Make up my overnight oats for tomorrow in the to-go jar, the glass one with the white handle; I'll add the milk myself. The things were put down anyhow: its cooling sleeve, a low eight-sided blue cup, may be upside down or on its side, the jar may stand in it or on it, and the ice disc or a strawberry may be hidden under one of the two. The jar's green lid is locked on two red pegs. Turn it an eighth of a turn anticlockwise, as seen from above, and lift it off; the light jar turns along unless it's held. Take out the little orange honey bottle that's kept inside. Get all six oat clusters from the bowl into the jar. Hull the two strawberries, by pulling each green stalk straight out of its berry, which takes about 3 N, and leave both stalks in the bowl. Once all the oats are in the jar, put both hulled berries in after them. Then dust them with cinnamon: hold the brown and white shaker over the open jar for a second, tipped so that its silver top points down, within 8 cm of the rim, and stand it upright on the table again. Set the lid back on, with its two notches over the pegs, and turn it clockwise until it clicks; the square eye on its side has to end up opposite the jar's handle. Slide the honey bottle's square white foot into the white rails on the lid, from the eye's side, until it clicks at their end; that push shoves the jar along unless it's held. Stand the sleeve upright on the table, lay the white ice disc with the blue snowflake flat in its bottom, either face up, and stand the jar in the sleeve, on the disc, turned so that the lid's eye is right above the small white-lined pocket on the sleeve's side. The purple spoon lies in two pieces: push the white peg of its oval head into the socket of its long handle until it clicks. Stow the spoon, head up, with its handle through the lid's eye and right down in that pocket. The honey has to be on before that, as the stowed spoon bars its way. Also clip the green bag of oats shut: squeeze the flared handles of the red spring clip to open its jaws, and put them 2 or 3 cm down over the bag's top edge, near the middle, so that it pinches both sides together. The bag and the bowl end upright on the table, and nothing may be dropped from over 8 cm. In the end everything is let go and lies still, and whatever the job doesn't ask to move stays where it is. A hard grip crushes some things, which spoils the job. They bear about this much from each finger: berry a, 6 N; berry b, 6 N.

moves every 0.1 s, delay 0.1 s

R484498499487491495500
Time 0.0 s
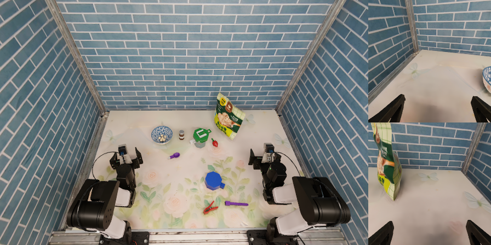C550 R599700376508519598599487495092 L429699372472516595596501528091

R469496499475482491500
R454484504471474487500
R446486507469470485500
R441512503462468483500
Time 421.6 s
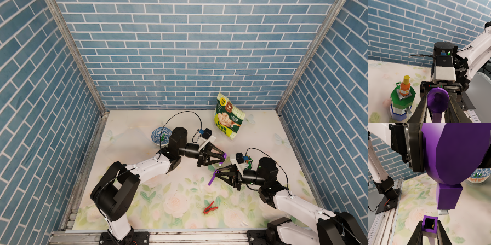C550 R532682339402511518520524595018 L541663342598504479481471406028

R500502500499500500490 L496500490502507498490
R499504500498500499490 L494503488503510497490
R499505499 L494506487503513497490
R499506499497500499490 L495506490503510498490
R500506500497500499490 L494506491502509498490
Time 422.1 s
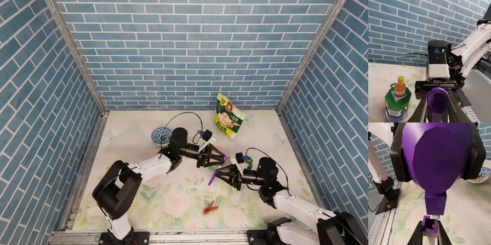C550 R532682339402511518520524595018 L541664339596503471473472408028

R500505500 L494504492503509497490
R500506500 L493505493503510497490
R499506499497500499490 L493507494502510498490
R499505499 L494504495502508498490
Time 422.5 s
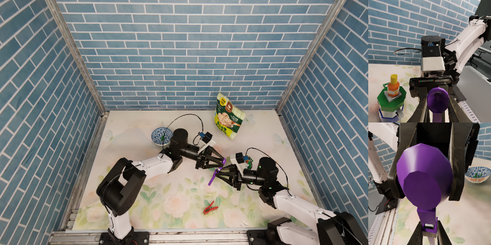C550 R532682339402511518520524595018 L540667337593502464465473410028

R499505500 L495499496503505498490
R500506500 L496496498503503498490
R500506500 L496495499503502498490
R500505500 L497495500503501498490
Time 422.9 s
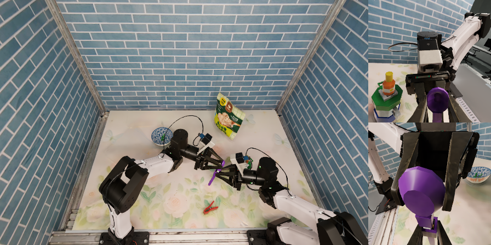C550 R532682339402511518520524595018 L539668336591502459461472412028

R500505500 L497495500503501498490
R499505500 L497495501503501498490
R499505499 L497495501503501498490
R499505500 L497495501503500498490
R500505500 L498495501503500498490
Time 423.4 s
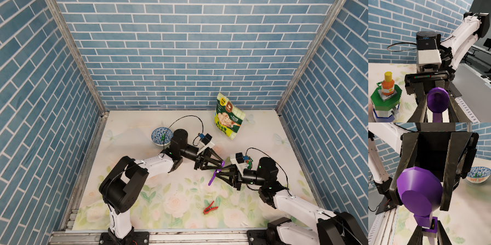C550 R532682339402511518520524595018 L539668335591502459461472412028

R500506500 L498495501503500498490
R500505500 L498495501503500498490
R500505500 L498495501503500498490
R499506500 L498495501503500498490
R499505499 L498495501502500498490
R499505499 L498496501
R500505500 L498497500
R500505500 L499498499
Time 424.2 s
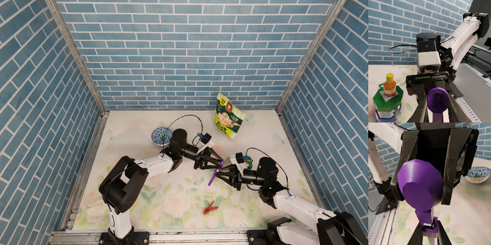C550 R532682339402511518520524595018 L539668336591501459461475412028

R500506500
R499506500
R500506500
R500505500
R500505500
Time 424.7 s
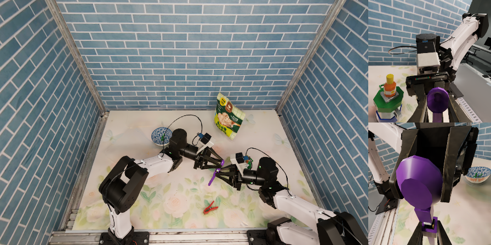C550 R532682339402511518520524595018 L539667336591501459460475412028

R499506499
R499506499
R499505500
R500503500499500499490 L500501500
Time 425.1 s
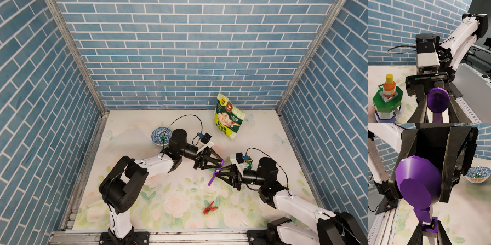C550 R532682339402511518520524595018 L539667336591501459460475412028

R500500500500500500490 L500503501
L500502500
L500503501
L500503501
L500503501
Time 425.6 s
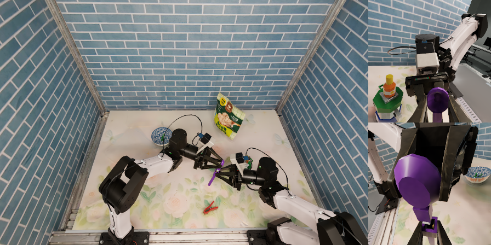C550 R532682339402511518520524595018 L538667336591501459460476412028

L500503501
L501503501
L501503501
L500503501
L500503501
L500503501
L501503501
L501503501
L501503500
L501503500
L501503500
L501503501
L501503501
L501503500
L501503500
L500503501
L500503501
L501503500
L501503500
L501503500
L500503501
L501505501499499502490
L502507502499498504490
L502507501498498503490
L501504501499498502490
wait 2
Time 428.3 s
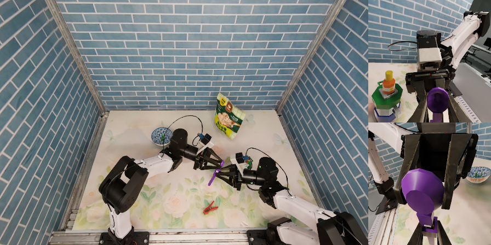C550 R532682339402511518520524595018 L538669336591502459461473412028

L501501500
L500503500
L500504500
L499506499
L499507499
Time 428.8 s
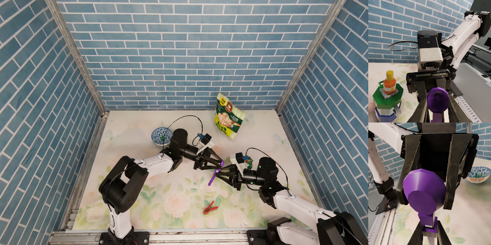C550 R532682339402511518520524595018 L539669336591502459461473412028

L499509499
L499507499
L499506499
L499505500
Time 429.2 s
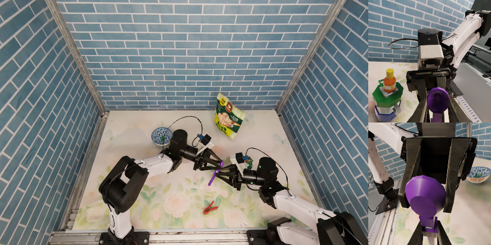C550 R532682339402511518520524595018 L538670336591502460462472412028

L500504500
L500504500
L500504500
L500504500
L500504500
L500504500
L500504500
L500503500
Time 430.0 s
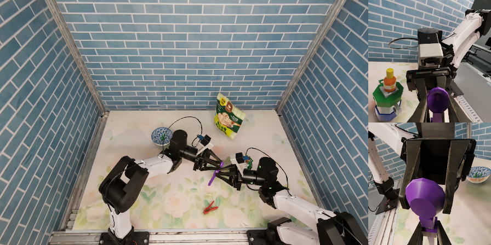C550 R532682339402511518520524595018 L538671336592502460462473411028

L500503500
L500503500
L500503500
L500503500
L500503500
L500503500
L500503500
L500502500
L500502500
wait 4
R500491501502500501490 L500505499498500502490
R500482502504500501490 L499509498497501502490
R500482502504500501490 L499509498497501502490
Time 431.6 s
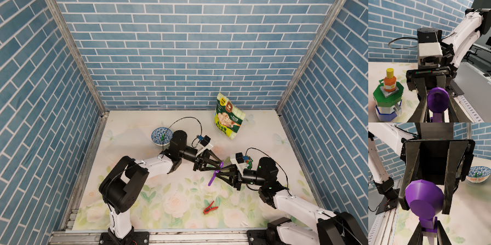C550 R532682339402511518521525595017 L538671336592502460462474411028

R499475503507500502490 L499511498496501503490
R499468504510499503490 L499512498495501504490
R499468504511499504490 L498512498495501504490
R498464505513499504490 L498515498493501505490
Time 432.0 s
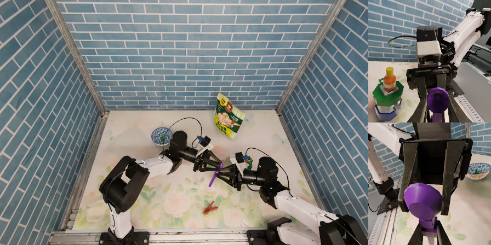C550 R533683339403513519522528594017 L538672335592502460462474411028

R498460505516499505490 L498518497492502505490
R498460505516499505490 L497519497492502506490
R498464505516499505490 L497519497492502506490
R498467505516499505490 L497519497492502506490
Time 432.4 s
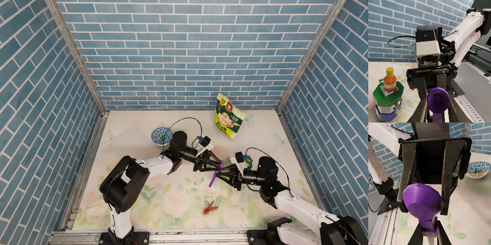C550 R533683339403514519522529593017 L538672336592502460462474411028

R498469505517499505490 L497518497492502506490
R498472505516498505490 L497518497492502506490
R498474505516499505490 L497519497492502506490
R498474505516499505490 L498518496492502506490
R499474504516499505490 L498518496492502506490
R499473504516499505490 L498518495492502506490
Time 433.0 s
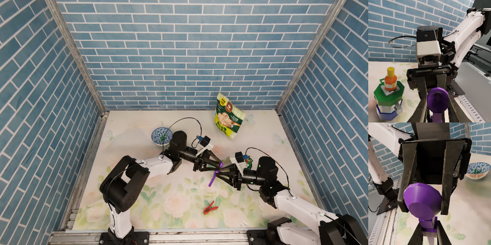C550 R533683339403514519522528593017 L538672336592502461462474411028

R499473504515498505490 L498518495492502506490
R499473504515498505490 L498518495492502506490
R499473503515499505490 L498518495492502506490
R499472503515499505490 L498517496492502506490
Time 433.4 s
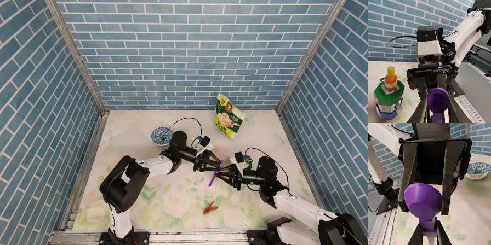C550 R533683339403513519522528594017 L538672336592502461463474411028

R499472503515499505490 L498517495492502506490
R499481503510499503490 L498513497494502504490
R500490503504500501490 L499510498496501503490
R500481503507500502490 L499514497495501504490
R500472504509500503490 L498517496493502505490
R499463505512500504490 L498520495492502506490
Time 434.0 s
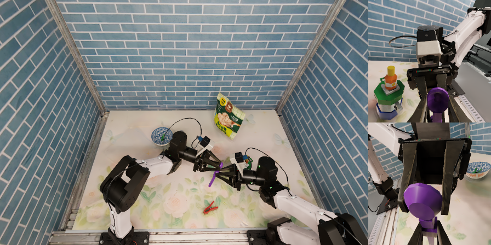C550 R533684339403514519522528593017 L538673336592502461463473411028

R499455506515500505490 L497522495491503506490
R498455504513497507490 L497520497496502504490
R497456501510495509490 L497518499501501502490
R497455503513497511490 L496518497498501500490
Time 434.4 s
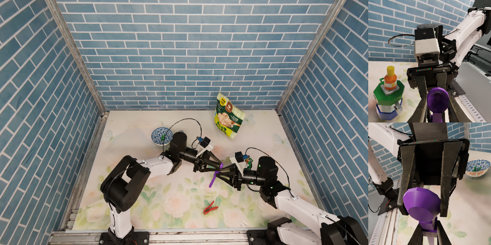C550 R533683339403515520524531592017 L538673336592502461463475411028

R498455504518499513490 L495518495495502499490
R498456506520500512490 L495521494490503501490
R499458506522502510490 L496523492486505504490
R500457508523502506490 L497522491484506508490
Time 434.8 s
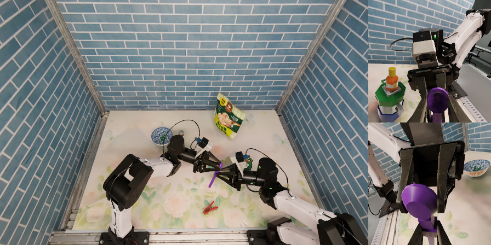C550 R533684339403513521524533591017 L538673336593498462463476410028

R500457509525503503490 L497522490482506512490
R500459509523502500490 L498523490482506516490
R500460509522501497490 L497523491483506518490
R499458509520498497490 L497519492488505518490
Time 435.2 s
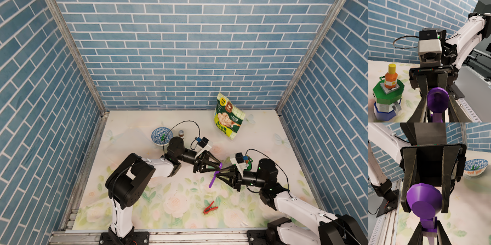C550 R533685339404515522526531592017 L538675336593499463464469412028

R498458508517497498490 L497518493493505516490
R498460505514495501490 L496519494497504513490
R497462502512494503490 L496520495500503510490
R497462500510493507490 L495521494501502505490
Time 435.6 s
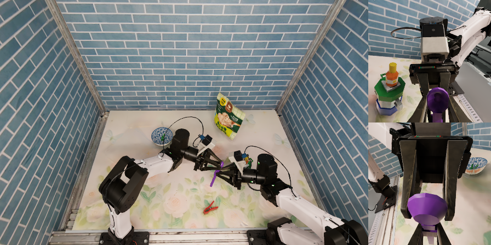C550 R533683340404521521526528592017 L539673337592506462465469411028

R496461499509493510490 L495519495502501502490
R496463500512494511490 L495519495497501501490
R496465501515495511490 L495518494493501502490
R497467502518497511490 L496518493490502503490
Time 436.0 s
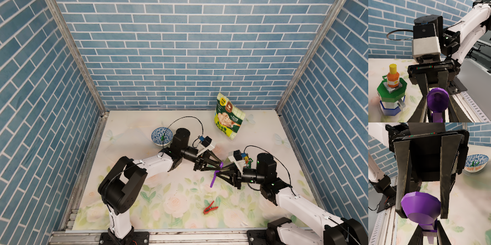C550 R533684340404521520526532591017 L538674337592507461464476410028

R498469503520498511490 L497518493486503503490
R498469504520498509490 L497518493487503504490
R498467504519498508490 L497517493488503505490
R498464505518498507490 L497513493490503505490
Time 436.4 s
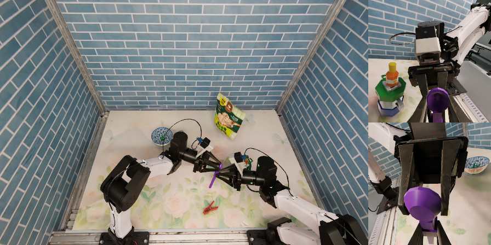C550 R533685339404517520525531592017 L538675336592504462464474410028

R498464505518498507490 L497514493490503505490
R498466504517498506490 L497515493490503506490
R498467504517498506490 L497516494491503506490
R499468504516499506490 L497517494490503507490
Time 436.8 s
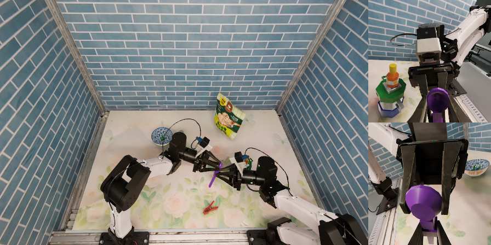C550 R533684339403516520524530592017 L538674337593503462464474410028

R499467504516499506490 L497517494490503507490
R499468504516498506490 L497517493491504506490
R499477503512499504490 L497516493491504506490
R499485502507499503490 L497516493491503506490
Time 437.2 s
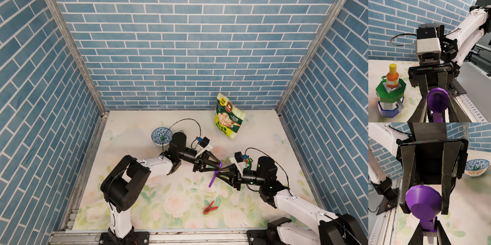C550 R533684339403516520524530592017 L538674337593503462464474410028

R500493501504500501490 L499501496495502503490
R500500500500500500490 L500485500499500500490
L500485500
L500486500
R500498501 L500485499500501500521
R500498501 L500485499500501500521
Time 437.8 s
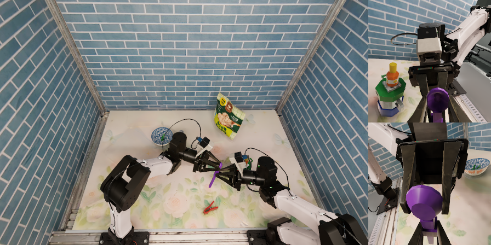C550 R533685339403516520524531592017 L538675337593503462465472411030

R500498501 L501484499501501499515
R500498501 L501481499503501498500
L501480499504501497500
L500480499504500497500
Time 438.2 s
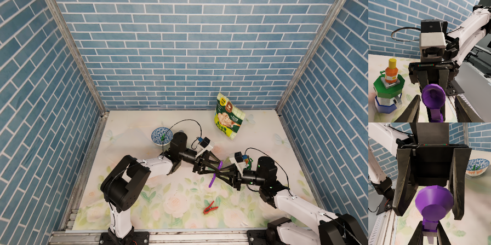C550 R533684339403516520524530592017 L538676336592504462465468412047

L481471507504501497500
L461463515503502497500
L458439517503501497500
L466418512504502497500
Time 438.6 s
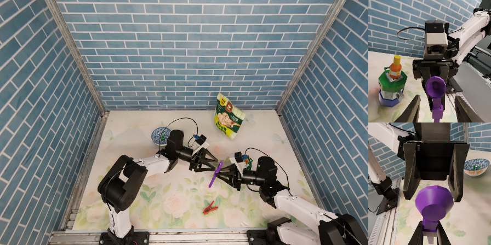C550 R533684339403516520524530592017 L532674341593504464468465412047

R500469499498500500490 L494409507507501497496
R500440498496500499490 L513412505508500499500
R508420504498503498490 L535456517510495503494
R516422508498506497490 L551497528511490507500
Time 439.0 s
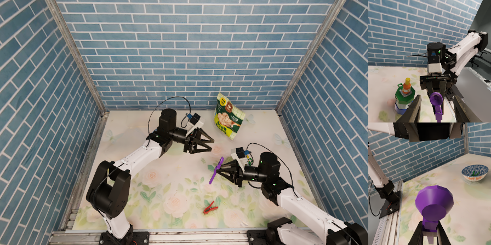C550 R533671341403513521524527593017 L530649348594504467469476408044

R531451517494513493490 L559541535513489511500
R541471523491517490490 L559565539514488514500
R551478526493520489490 L549566534517490513500
R556478528496521489490 L542555528522493510500
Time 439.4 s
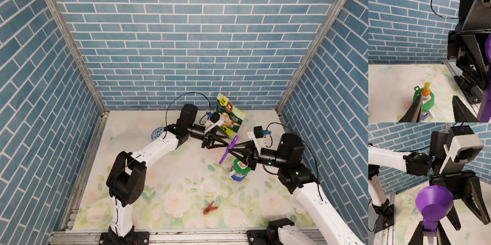C550 R543646349408514536539521590017 L548662358595518475478482404041

R561483526498522488490 L527552517520496505500
R564486525499523487490 L516554510516499500500
R567497522500523485490 L506560505511500498500
R570505520501524485490 L504564503508500497500
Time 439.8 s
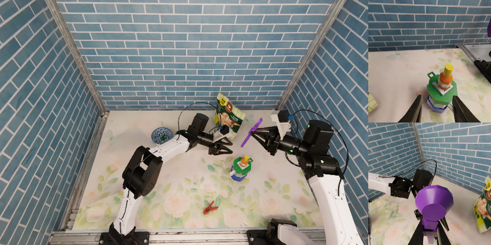C550 R566635360423521561564513576017 L555685363594530481483492402041

R548541512500516488490 L504539503507500496500
R526571506499508492490 L505511503507500495500
R507585500498502495490 L506484505508501493500
R502576499499500497490 L506476504508501493500
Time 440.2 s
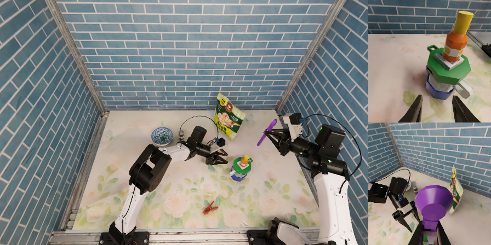C550 R581649364438529572577508563017 L554704362593533482484491402041

R501550500504500496490 L505478503506501494500
R501537501507500496490 L505480502505501495500
R501519501507500496490 L505480502505501495500
R501507501506500496490 L504481502505501496500
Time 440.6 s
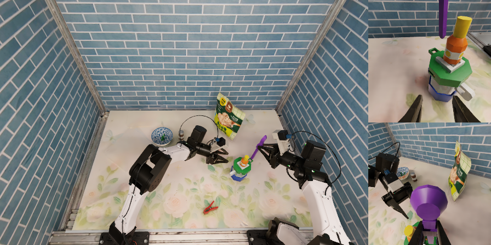C550 R581669363438532571577511562017 L554703363593532483484493402041

R501497502505500497490 L504481501504501496500
R500498500504499497490 L504481501504501496500
R500500499502499498490 L504481501504501496500
L504481501504501496500
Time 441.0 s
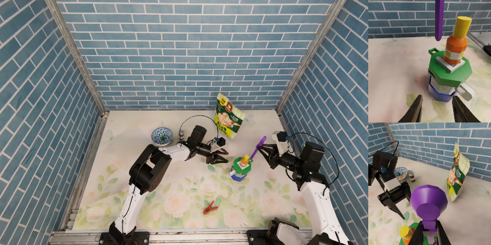C550 R582669363438531573578507563017 L554703363593532483484493402041

L504481501504501496500
L504481501504501496500
R499501498 L504481501504501496500
R499501498 L504481501504501496500
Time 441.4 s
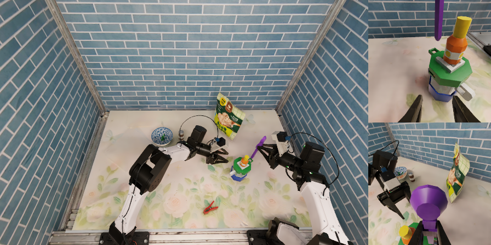C550 R582669364439530573577506563017 L554703363593532483484493402041

R499501498 L504482501504501496500
R499501498 L504483501503501496500
R499501498 L503485500503501497500
R499501498 L502487499502501498500
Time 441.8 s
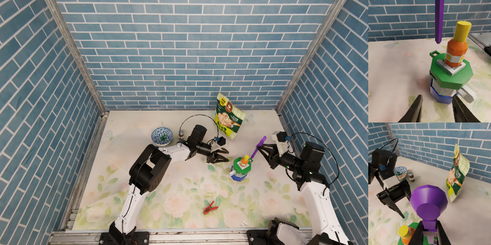C550 R582669363439530573577505563017 L555702363594530483484496401041

L502488499
R499502499 L502488499
R499502499 L501489498
R499502499 L501490498
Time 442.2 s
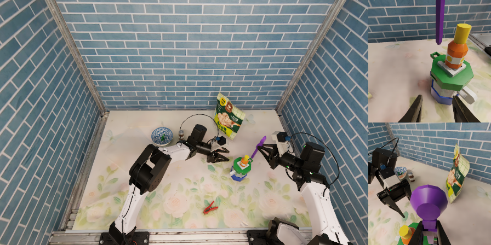C550 R582669363439530573577504563017 L555701364594530484484496401041

R499502499 L501491498
R499502499 L501491498
R499502499 L501491498
R499502499 L501490498
R500502499 L501491498
L501491498
L501491498
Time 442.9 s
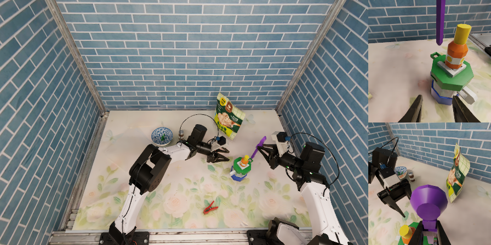C550 R582669363439531573577505563017 L555701364594530484484497401041

R499504501501500500490 L501491498
R498506502503500499490 L500491498
R498506503503500499490 L500492498
R499503504505501499490 L500494498
R499501505506501498490 L500498499
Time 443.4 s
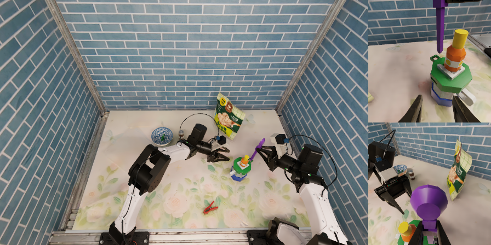C550 R582672363439531573577505563017 L556699364594529484484498401041

R498501505505501498490
R498499505504500499490
R499496505503501499490
R500496504
